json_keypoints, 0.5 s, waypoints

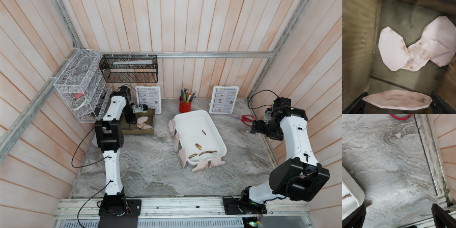R 294 -415 199, 24 -9 -97, -36 -93 0, 94. L 504 299 81, 18 -10 -98, -96 -24 -15, 84. Camera -110 52 879, 63 0 -78, -1 -100 -1
{"right": {"points": [265.6, -404.6, 315.0, 314.1, -362.0, 198.9, 273.6, -468.4, 198.8]}, "left": {"points": [482.5, 311.3, 198.2, 453.6, 286.3, 73.0, 553.6, 311.5, 88.3]}}

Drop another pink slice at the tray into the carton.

{"right": {"points": [265.6, -404.0, 314.7, 314.2, -361.7, 198.4, 273.6, -468.7, 198.9]}, "left": {"points": [485.5, 316.1, 195.4, 454.3, 290.8, 68.7, 564.9, 312.3, 88.9]}}
